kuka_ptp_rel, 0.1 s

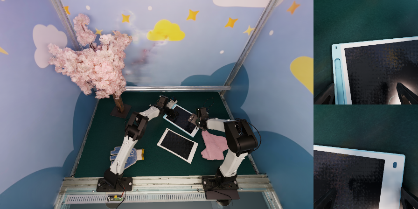R joints 12 105 52 -4 10 43, 410 -253 27, 56 -7 -83, -49 -83 -26, 95. L joints -31 149 115 -11 25 7, 514 -84 24, 34 -69 -64, -79 -58 21, 95. Camera -128 76 900, 63 -2 -77, -2 -100 1

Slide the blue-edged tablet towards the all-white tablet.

R: PTP_REL {A1 -0.02, A2 -0.87, A3 -1.14, A4 0.40, A5 -1.60, A6 -2.55}
R: GRIP(95.0)
L: PTP_REL {A1 -0.83, A2 -3.54, A3 -7.06, A4 4.63, A5 -2.65, A6 -2.92}
